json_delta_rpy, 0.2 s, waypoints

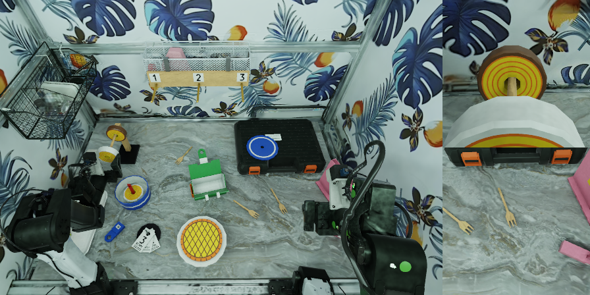R 135 -311 329, 65 0 -76, 0 -100 0, 94. L 420 359 161, 100 -3 -1, -3 -100 0, 77. Camera -127 -58 898, 63 0 -78, -1 -100 0

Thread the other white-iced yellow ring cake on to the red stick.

{"right": {"position": {"x": -0.2, "y": -0.1, "z": -0.1}, "rotation": {"roll": 0.1, "pitch": 0.0, "yaw": -0.1}}, "left": {"position": {"x": -24.2, "y": -1.8, "z": -3.7}, "rotation": {"roll": -0.6, "pitch": 4.7, "yaw": -0.5}, "grip": 0.79}}
